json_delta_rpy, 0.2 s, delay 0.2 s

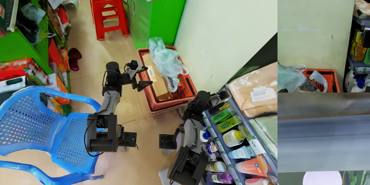R 192 -371 176, 35 -93 -13, -94 -35 -6, 27. L 275 22 243, 29 -96 -6, -96 -29 4, 87. Camera -162 46 881, 47 2 -88, 6 -100 1

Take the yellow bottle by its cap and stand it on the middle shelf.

{"right": {"position": {"x": -1.2, "y": 0.3, "z": -5.7}, "rotation": {"roll": 0.3, "pitch": 0.9, "yaw": -0.3}, "grip": 0.00}, "left": {"grip": 0.96}}
